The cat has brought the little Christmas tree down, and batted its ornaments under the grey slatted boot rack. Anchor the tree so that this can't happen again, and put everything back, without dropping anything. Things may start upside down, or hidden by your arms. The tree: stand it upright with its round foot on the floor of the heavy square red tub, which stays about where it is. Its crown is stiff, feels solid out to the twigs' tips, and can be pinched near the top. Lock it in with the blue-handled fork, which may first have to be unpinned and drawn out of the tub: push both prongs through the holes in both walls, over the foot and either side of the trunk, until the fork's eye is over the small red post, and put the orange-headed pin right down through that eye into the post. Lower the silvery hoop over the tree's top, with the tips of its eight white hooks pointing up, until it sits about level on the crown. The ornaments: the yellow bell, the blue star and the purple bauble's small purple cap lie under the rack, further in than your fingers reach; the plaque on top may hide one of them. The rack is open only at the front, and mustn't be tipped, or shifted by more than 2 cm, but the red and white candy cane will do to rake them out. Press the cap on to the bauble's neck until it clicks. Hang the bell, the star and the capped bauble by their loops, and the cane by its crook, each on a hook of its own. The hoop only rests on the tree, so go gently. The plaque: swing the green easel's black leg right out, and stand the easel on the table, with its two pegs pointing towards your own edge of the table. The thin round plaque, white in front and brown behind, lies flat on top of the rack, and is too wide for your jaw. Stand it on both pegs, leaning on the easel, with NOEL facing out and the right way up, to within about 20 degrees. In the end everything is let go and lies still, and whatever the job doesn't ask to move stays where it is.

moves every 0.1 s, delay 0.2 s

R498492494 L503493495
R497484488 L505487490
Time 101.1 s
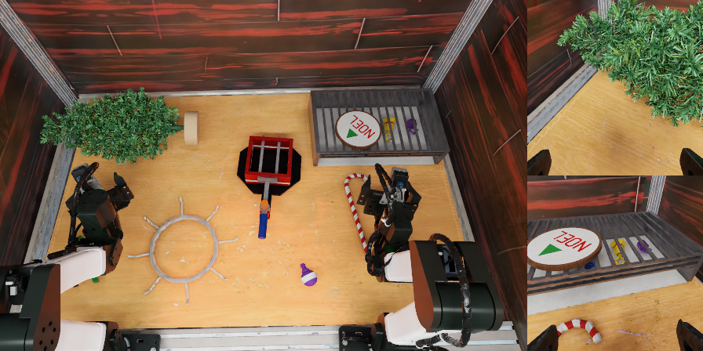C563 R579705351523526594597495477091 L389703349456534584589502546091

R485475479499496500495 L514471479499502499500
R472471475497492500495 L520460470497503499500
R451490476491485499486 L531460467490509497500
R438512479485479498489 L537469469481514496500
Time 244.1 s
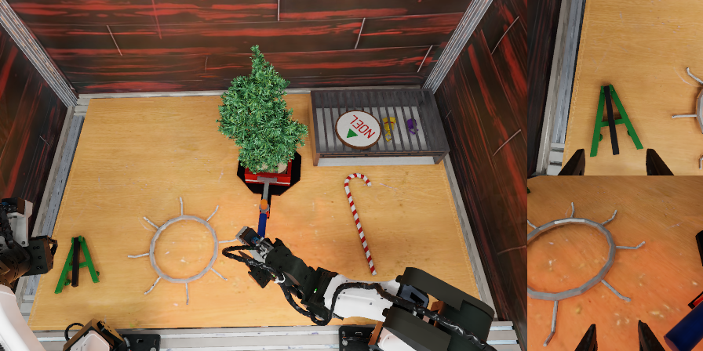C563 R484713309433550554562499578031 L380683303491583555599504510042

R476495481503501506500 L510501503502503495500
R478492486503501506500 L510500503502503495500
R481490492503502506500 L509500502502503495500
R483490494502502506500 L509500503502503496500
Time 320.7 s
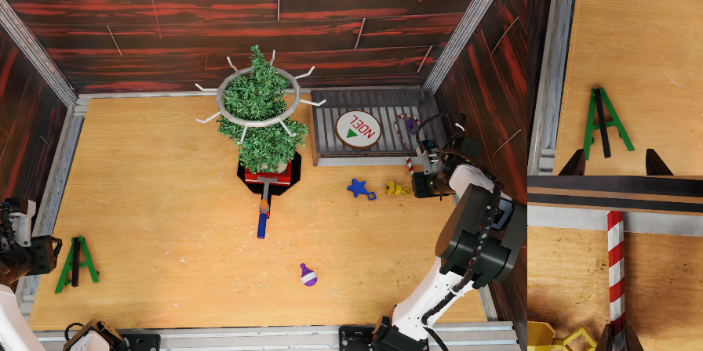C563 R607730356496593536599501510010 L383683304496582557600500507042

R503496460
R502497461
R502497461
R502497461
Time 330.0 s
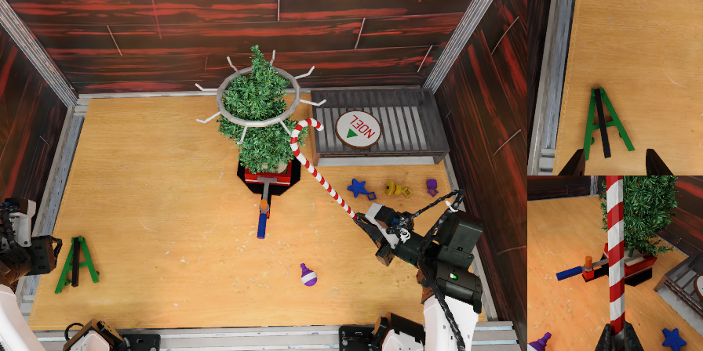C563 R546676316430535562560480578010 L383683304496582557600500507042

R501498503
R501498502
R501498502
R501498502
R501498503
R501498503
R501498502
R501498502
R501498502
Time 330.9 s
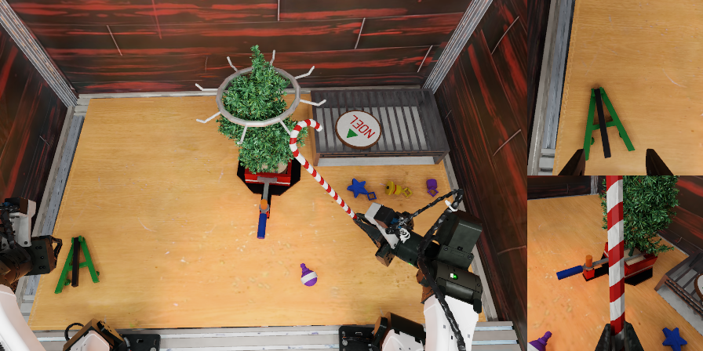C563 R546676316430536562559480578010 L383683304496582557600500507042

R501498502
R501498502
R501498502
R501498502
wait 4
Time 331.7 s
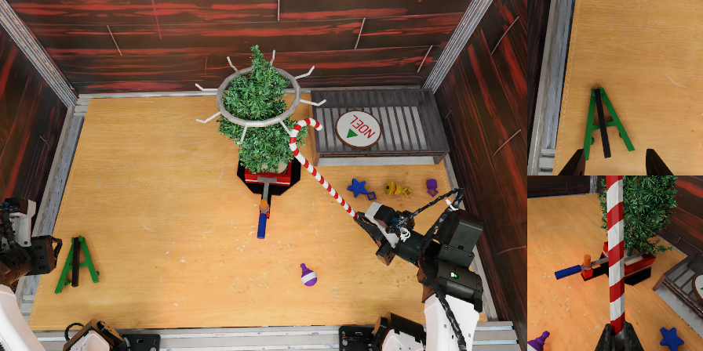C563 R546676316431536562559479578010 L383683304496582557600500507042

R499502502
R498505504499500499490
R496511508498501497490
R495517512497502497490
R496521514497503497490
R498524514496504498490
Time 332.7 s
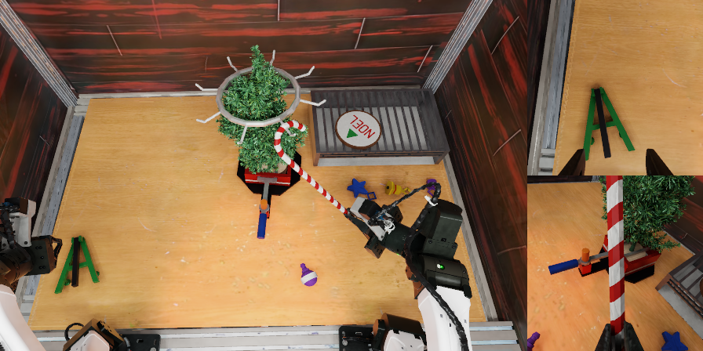C563 R542682321432541560556477580010 L383683304496582557600500507042

R502512503
R501512501
R501512500
R500511499
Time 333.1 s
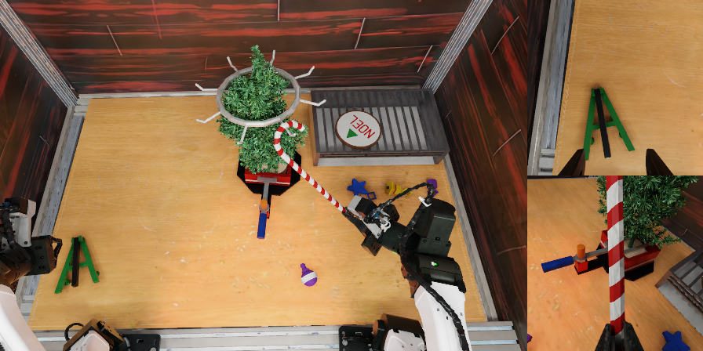C563 R542685323433541561557477579010 L383683304496582557600500507042

R500510499
R500509498
R500509498
R500509498498501502490
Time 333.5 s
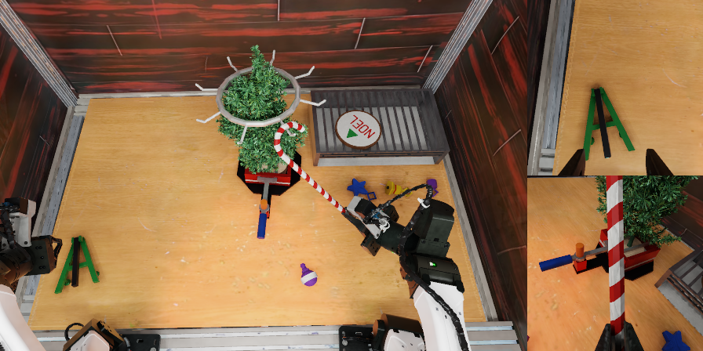C563 R542686323433541562557476578010 L383683304496582557600500507042

R500509498498501502490
R500508498498501502490
R500508498497501502528
R500508498497501502528
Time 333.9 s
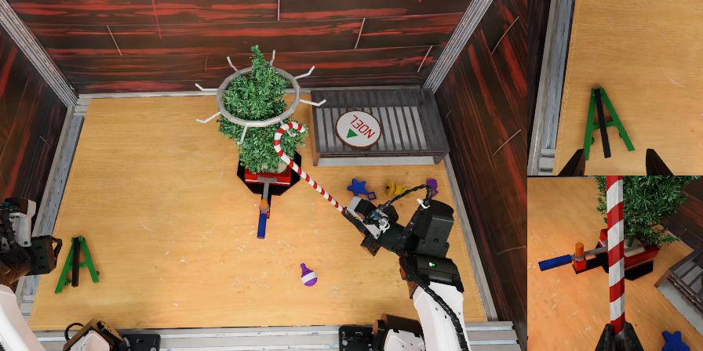C563 R542687323433541562557476578010 L383683304496582557600500507042

R500508498497501502521
R500507497498501502500
R500507497498501502500
R500507497498501502500
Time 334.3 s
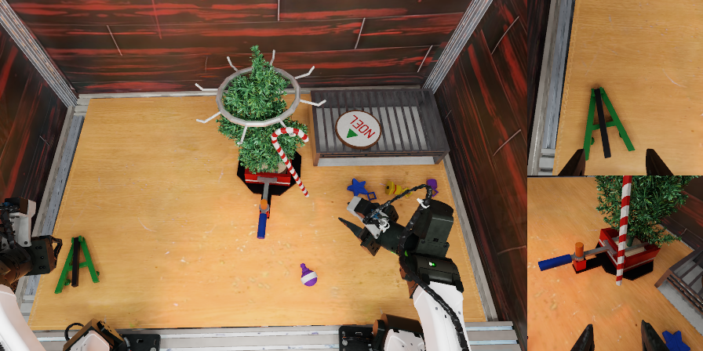C563 R542687323433541562557476578036 L383683304496582557600500507042

R500507497497501502500
R500507497497501502500
R503506494497501502500
R506504491497501502500
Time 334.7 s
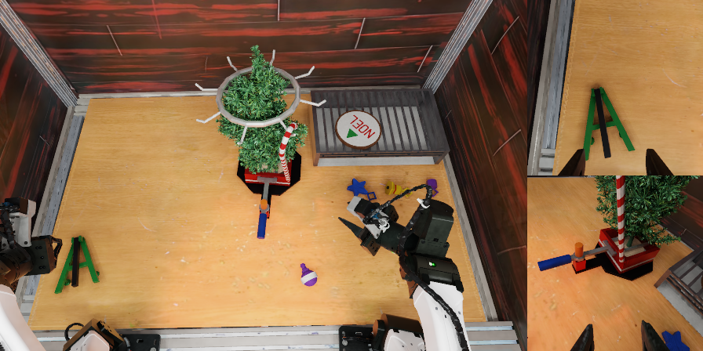C563 R542687323433541562557476578036 L383683304496582557600500507042

R511500485497501502500
R516494479498501502500
R514493478495505505500
R509494478492509508500
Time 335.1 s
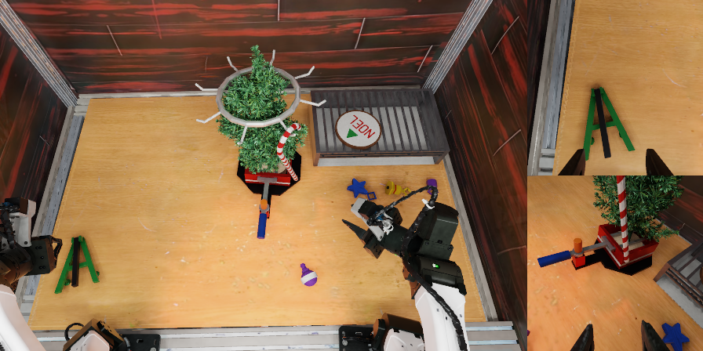C563 R546687322435542563560478577036 L383683304496582557600500507042

R502502481486517513500
R500507485482524517500
R502514490477531519500
R505520493474535521500
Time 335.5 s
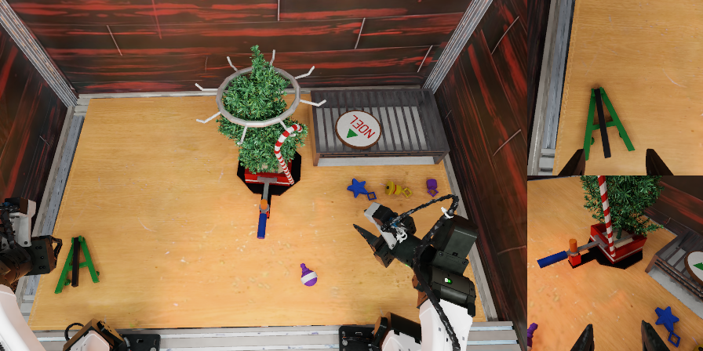C563 R550683317441541569569482570036 L383683304496582557600500507042

R510522496472539522500
R514523497472542522500
R516524497473544521500
R518523498473546520500
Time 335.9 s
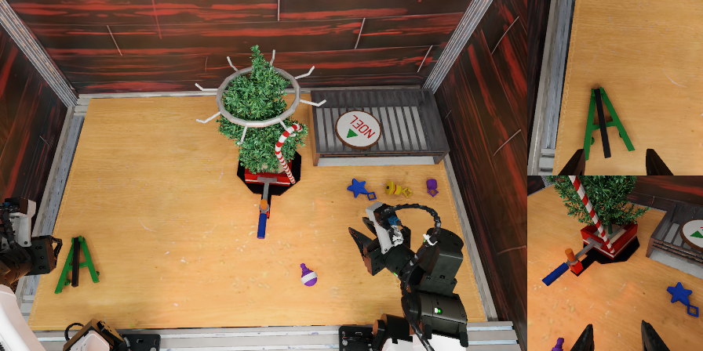C563 R548684314452546575586505552036 L383683304496582557600500507042

R520520498475547519500
R523514499477548517500
R524510500478549516500
R523509499479549516500
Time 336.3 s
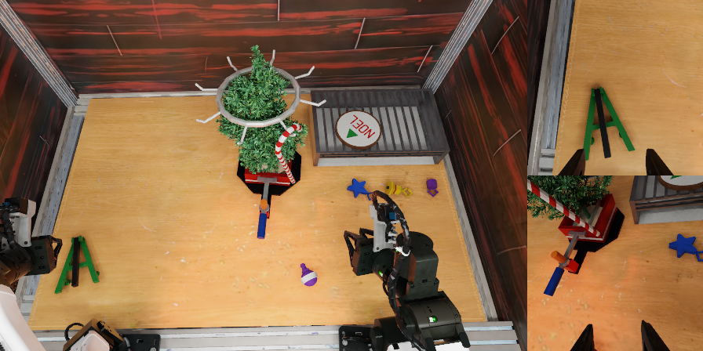C563 R548690311468560573594530517036 L383683304496582557600500507042

R522510499480548516500
R521511498481547515500
R520513506482546515505
R519515513482544514505
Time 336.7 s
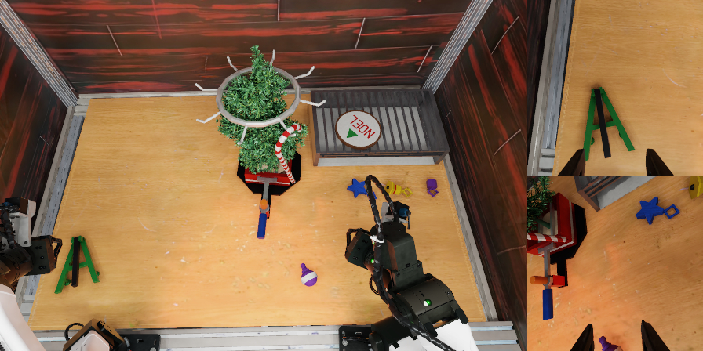C563 R551693310486574566587541472036 L383683304496582557600500507042

R519518525482543514510
R520520534483542514508
R518521542484540515513
R514521547486538516510
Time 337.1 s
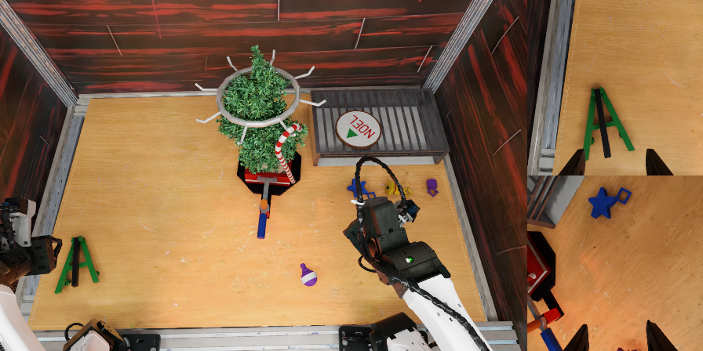C563 R555699314500587550562539432046 L383683304496582557600500507042

R512519550487537516514
R512519551487537516509
R512520546486535515508
R512521539485534514500
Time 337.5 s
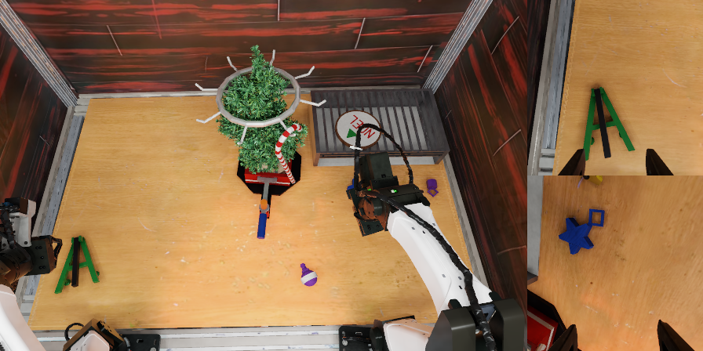C563 R559706330504595530526528408063 L383683304496582557600500507042

R510520528485530513500
R509519520484527512500
R508517512485523510500
R507515507485520508500
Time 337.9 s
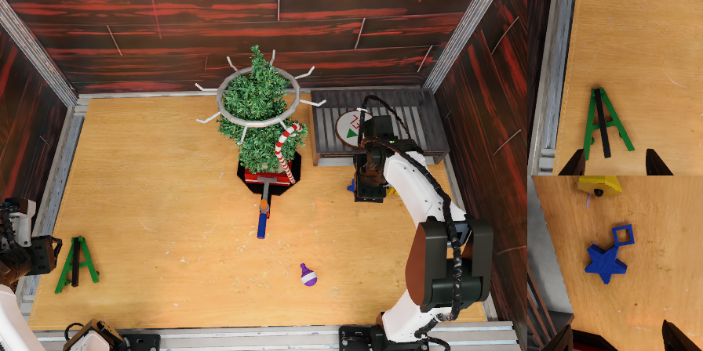C563 R561712347497598520493520402069 L383683304496582557600500507042

R505513500487516506500
R505512497488514504500
R505510492490510503500
R505509491491508502500
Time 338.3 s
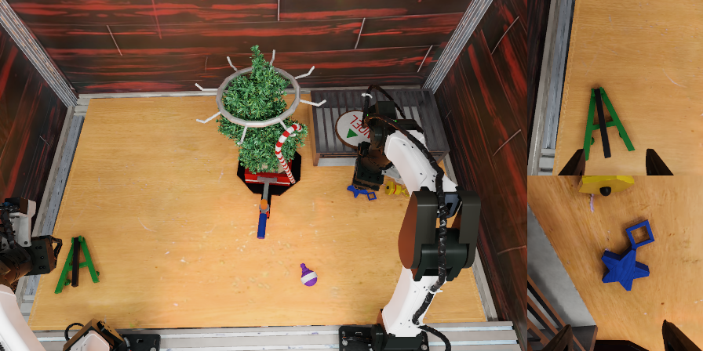C563 R561715355491599512475509404069 L383683304496582557600500507042

R506508488492506501500
R505507488493505500500
R505507488493504500500
R505507489493504499500
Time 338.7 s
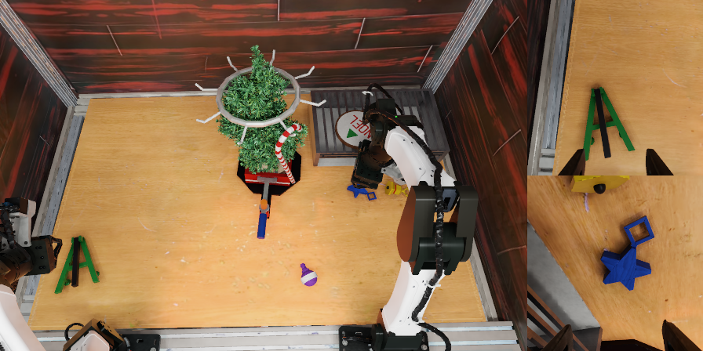C563 R561715356490599510471507405069 L383683304496582557600500507042

R506507489494503499500
R506508489494503499500
R506508489494503499500
R506508489494503499500
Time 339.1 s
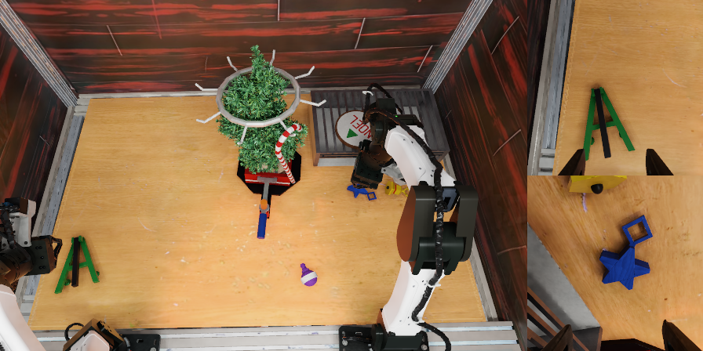C563 R561715355490599509470506405069 L383683304496582557600500507042

R506508489494503499500
R506508489494503499500
R506508489494503499500
R505507490494503499500
R504506491495502499500
R503504494497501499500
R502502496
R502502497
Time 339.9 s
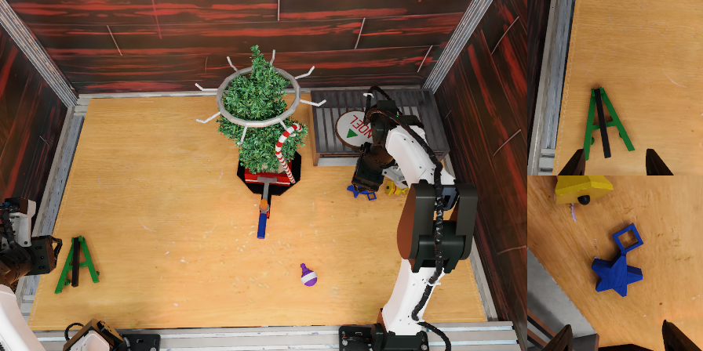C563 R562717354490599506468502405069 L383683304496582557600500507042

R502502497
R502502497
R502502497
R502502497
R502502497
R501502497
R501501498
hold
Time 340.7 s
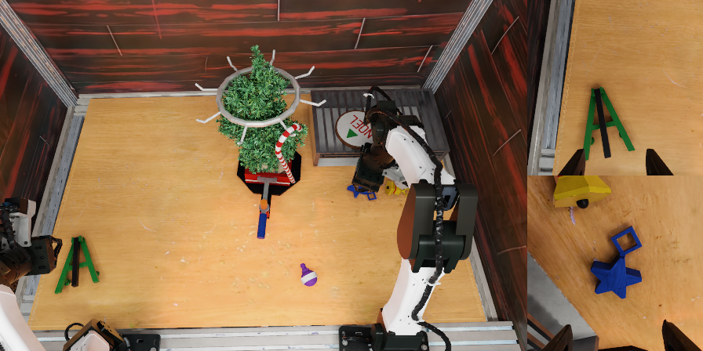C563 R562717353490599505468502405069 L383683304496582557600500507042

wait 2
R499502500
R499505500
R500512500
R500517501501498500500
R501521503501498500505
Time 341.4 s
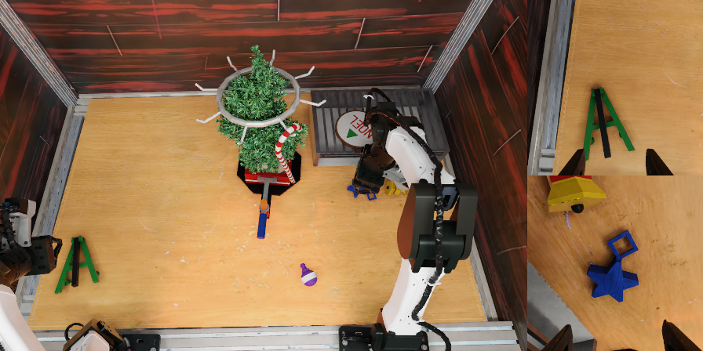C563 R563718352491599503468500405069 L383683304496582557600500507042

R501522505502498500505
R501520507503497500500
R501519507504497500500
R501515508504497500500
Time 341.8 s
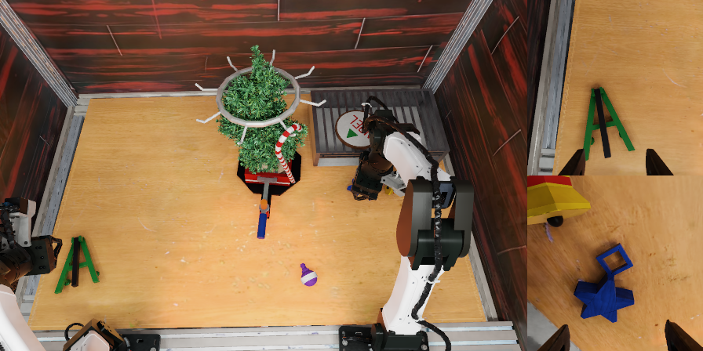C563 R563724350491600501467498405073 L383683304496582557600500507042

R501513508504497500500
R501509509503497500500
R500508507503497500500
R500506506503497500500
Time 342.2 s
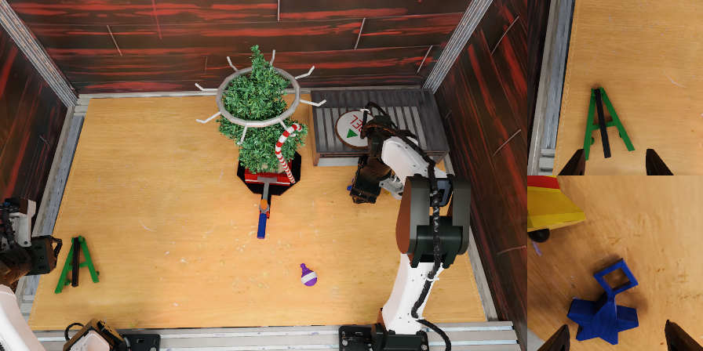C563 R563729351491600502468499405073 L383683304496582557600500507042

R500504506503497500500
R500502505502497500500
R500501505502497500500
R500501505502498500500
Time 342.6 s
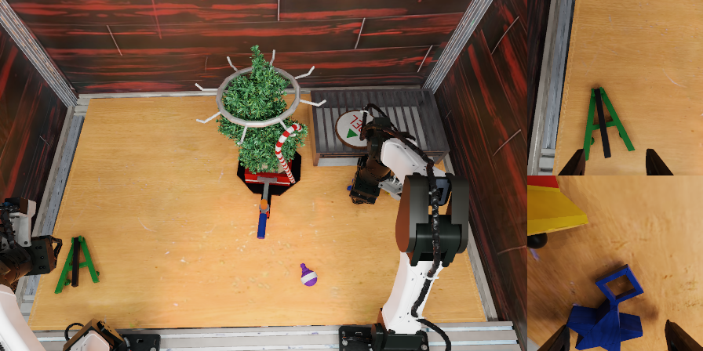C563 R563730351491600503469500405073 L383683304496582557600500507042

R500501505502498500500
R499500505502498500500
R500501505502498500500
R500500505502498500500
R499501505502498500500
R500500505502498500500
R500501505502498500500
R500501505502498500500
R500501505502498500500
R500500505502498500500
R500500505502498500500
R499500505
R500500504
R500500504
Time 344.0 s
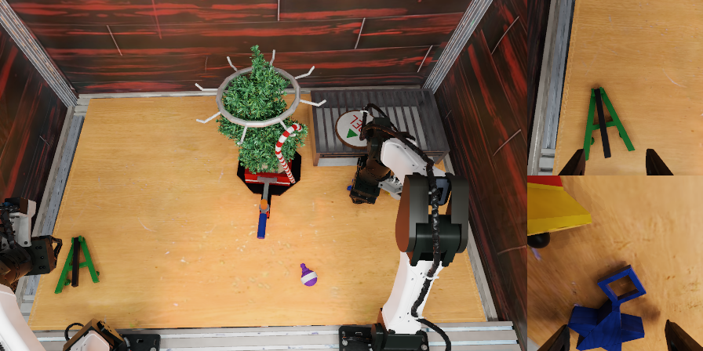C563 R563731351491600503470500405073 L383683304496582557600500507042

R500500504
R500500504
R500500504
R499500503
R499500503
R499499502
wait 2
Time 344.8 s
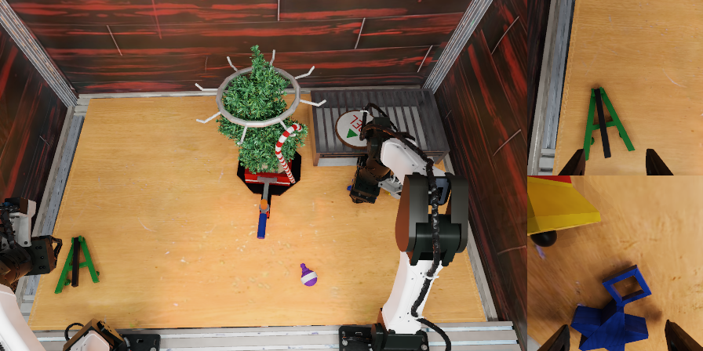C563 R563731352491599504470501405073 L383683304496582557600500507042

hold
R499499502501500500460
R499499501501500500460
R499499501501500500460
R500500499500500500460
R500500499500500500460
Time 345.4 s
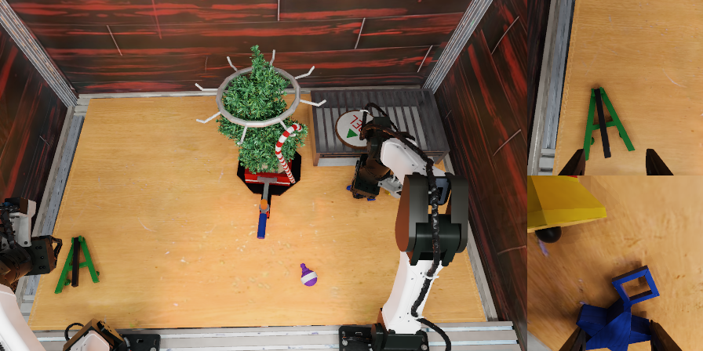C563 R563731352490599505470502404049 L383683304496582557600500507042

R500500499500500500460
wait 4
R500492499
R500485499
R500467498
R500450497500499499490
R501436495503494496490
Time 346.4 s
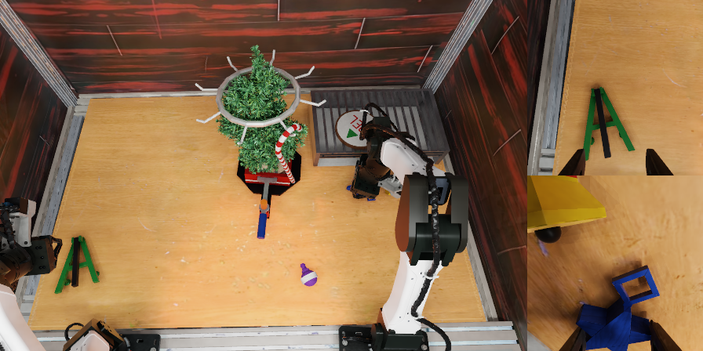C563 R563731352490599504470501404049 L383683304496582557600500507042

R502429490505488493490
R504433477506480488490
R505440470506473484490
R505446465507468480490
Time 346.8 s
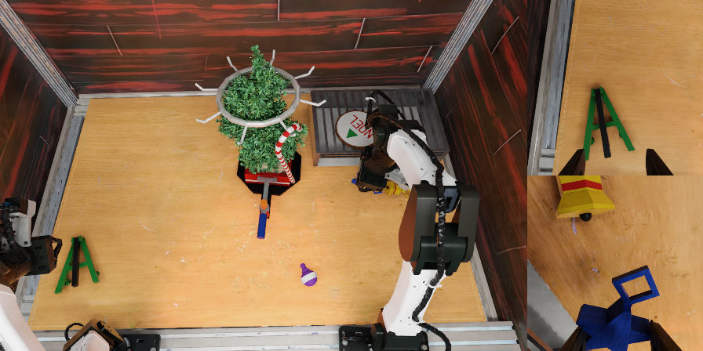C563 R565716351494600506476505403049 L383683304496582557600500507042

R506450462506466478490
R508452464507465477490
R510451466508464477490
R510452467508464476490
